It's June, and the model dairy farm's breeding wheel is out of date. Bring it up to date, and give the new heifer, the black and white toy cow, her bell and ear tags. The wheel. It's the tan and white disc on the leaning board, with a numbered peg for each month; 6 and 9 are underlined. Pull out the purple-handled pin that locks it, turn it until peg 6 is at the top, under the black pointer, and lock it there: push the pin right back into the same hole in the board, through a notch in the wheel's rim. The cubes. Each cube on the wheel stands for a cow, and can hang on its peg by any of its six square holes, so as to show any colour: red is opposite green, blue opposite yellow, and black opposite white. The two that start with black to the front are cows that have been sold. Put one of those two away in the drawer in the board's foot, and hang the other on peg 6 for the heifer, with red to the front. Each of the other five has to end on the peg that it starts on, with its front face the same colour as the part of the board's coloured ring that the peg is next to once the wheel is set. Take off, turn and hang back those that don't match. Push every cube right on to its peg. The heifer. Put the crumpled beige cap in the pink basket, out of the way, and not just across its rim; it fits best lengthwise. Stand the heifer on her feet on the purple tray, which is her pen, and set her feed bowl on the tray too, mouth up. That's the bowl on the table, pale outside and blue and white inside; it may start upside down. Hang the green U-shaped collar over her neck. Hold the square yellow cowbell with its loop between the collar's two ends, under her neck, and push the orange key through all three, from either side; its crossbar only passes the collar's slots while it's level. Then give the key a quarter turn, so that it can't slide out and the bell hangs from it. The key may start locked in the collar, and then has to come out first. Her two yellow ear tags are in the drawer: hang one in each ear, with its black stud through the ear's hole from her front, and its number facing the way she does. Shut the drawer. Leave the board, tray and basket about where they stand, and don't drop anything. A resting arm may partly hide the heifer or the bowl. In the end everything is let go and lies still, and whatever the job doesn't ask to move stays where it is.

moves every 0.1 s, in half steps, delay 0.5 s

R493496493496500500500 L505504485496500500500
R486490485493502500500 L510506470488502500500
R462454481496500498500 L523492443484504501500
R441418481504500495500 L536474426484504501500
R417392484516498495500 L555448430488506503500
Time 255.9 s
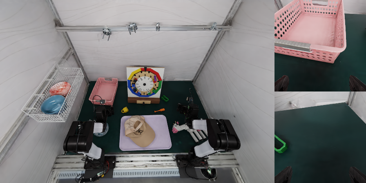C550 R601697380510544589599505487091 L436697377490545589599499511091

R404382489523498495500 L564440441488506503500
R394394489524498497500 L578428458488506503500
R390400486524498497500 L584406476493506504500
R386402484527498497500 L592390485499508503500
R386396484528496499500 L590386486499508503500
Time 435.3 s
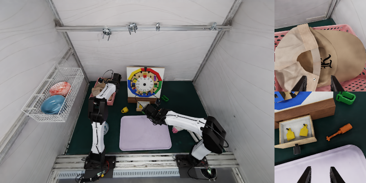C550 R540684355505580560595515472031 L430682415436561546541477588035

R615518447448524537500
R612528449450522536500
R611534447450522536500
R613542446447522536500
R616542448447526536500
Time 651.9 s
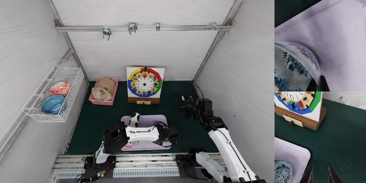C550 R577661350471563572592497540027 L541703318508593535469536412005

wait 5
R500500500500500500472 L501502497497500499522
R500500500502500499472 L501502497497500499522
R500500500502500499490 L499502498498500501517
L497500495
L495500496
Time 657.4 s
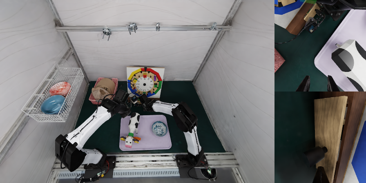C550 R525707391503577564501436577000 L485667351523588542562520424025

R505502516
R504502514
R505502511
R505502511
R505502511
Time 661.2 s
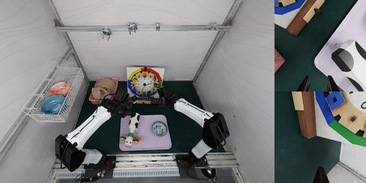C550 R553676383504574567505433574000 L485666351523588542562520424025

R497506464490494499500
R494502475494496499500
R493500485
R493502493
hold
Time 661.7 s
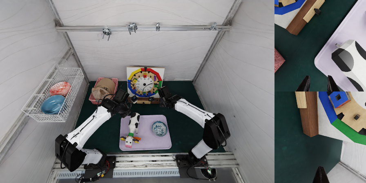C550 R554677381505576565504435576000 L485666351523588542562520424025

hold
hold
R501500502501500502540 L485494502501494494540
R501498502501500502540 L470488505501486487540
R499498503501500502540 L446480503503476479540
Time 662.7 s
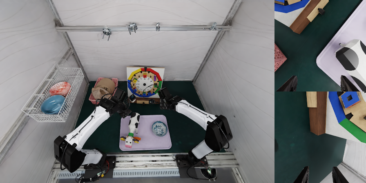C550 R554678377504578562501438578046 L480664353523586545568518429074

R499498503 L460498492506480482500
L467500492506484482500
L467504492505484485500
L475504494504488488500
L486504497503494489500
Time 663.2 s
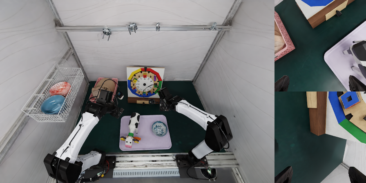C550 R554678377503578562501438578089 L466659352523582553582513444090

L490506499502494492500
L490510499501496494500
L491510496501496494500
L491510496502496496500
L489510497502496496500
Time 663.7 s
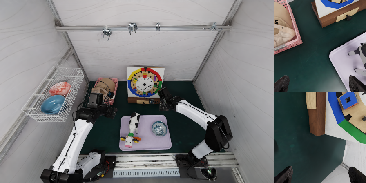C550 R553678377503578563502437578089 L457657350522577560590508457090

L492510498502496496500
L496512500
L504512502
L505512504
L505512504
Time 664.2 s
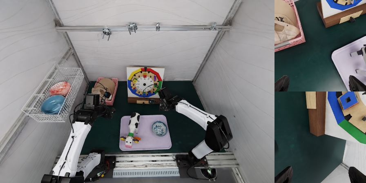C550 R553678377503578563502437578089 L453656349520576562592507462090

L505512504
L505510504
L504502502
hold
hold
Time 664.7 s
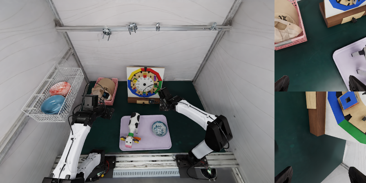C550 R553678377503578563502437578089 L452657349519575563593507464090

hold
hold
hold
hold
hold
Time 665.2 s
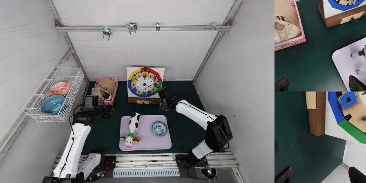C550 R553678377503578563502437578089 L453658349521575563593506463090

hold
hold
hold
hold
hold
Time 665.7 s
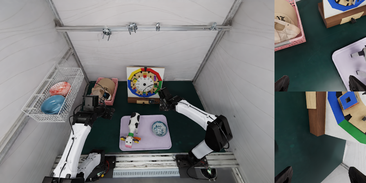C550 R553678377503578563502437578089 L453658349521575563593506463090

hold
hold
hold
hold
hold
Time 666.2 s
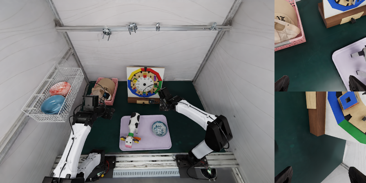C550 R553678377503578563502437578089 L453658349521575563593506463090

done
